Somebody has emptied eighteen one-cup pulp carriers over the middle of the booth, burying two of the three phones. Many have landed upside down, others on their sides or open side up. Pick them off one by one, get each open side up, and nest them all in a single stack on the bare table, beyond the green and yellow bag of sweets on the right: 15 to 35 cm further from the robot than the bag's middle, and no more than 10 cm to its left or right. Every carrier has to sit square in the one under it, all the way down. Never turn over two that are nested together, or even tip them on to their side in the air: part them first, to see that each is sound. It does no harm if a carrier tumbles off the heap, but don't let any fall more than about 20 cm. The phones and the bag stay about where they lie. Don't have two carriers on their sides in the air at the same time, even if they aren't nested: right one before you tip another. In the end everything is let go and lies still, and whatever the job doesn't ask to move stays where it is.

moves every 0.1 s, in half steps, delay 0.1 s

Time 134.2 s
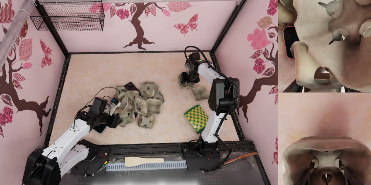C561 R579717391499597523600500505053 L469714325547584527580474445062

R500498500500500500494
R500500500500500500494
R500498500500500500494
R500498500500500500494
R500500500 L500500500
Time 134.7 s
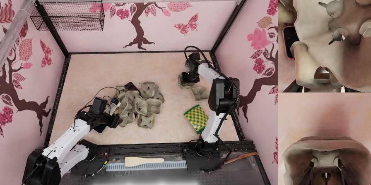C561 R579717391499597523600500505043 L469714326546584527580474445062

hold
hold
hold
hold
R500484500 L497490499
R500468500 L496480497
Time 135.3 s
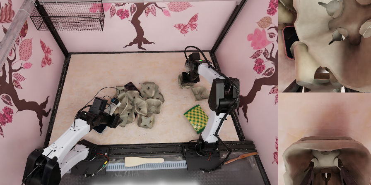C561 R579717391499597523600500505041 L469714325546584527580474446062

R493438499500500504500 L493452495
R487408500500500509500 L493426495
R472408494498502519500 L498406501505502497500
R462420483496502527500 L500404504
R459438472493504530500 L502420504
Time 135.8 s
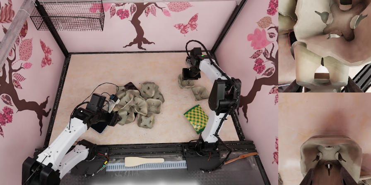C561 R577708392494598521600505505041 L469702326546584528580474446062

R454442472492504533500 L505426506
R452436477496506536500 L510428511
R450430481499506537500 L515420517
R461438486501506529500 L511444512
R461438486501504529500 L516446514500502496500
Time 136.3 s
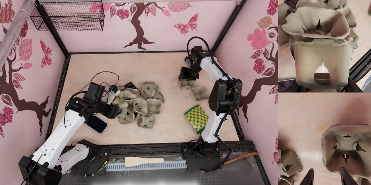C561 R570704387477596513597523502041 L472685330546584528579474445062

R459436485500504531500 L517446516501502493500
R452430484500506536500 L528428528503504489500
R462436488501504529500 L524440521505504488500
R460434487502504530500 L530442523505508484500
R457432486500504531500 L534442523507512478500
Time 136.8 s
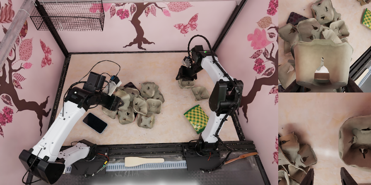C561 R563700385462592510592538499041 L475674335548582529578474444062

R451430483499506537500 L543426536511514472500
R460436487501504529500 L535440529511514477500
R454432485501504533495 L538438535515516472500
R450430481500504536495 L546438542518518469500
R447428480499504538494 L551432551521518467500
